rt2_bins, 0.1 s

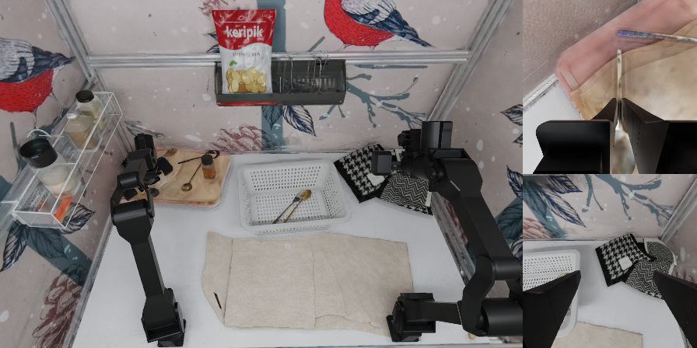R 356 -309 295, 76 -1 -65, -1 -100 0, 86. L 481 480 48, 30 38 -88, 74 -67 -4, 5. Camera -199 71 899, 65 -1 -76, -2 -100 0

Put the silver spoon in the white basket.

0 128 128 128 128 128 128 0 128 126 131 129 128 129 255
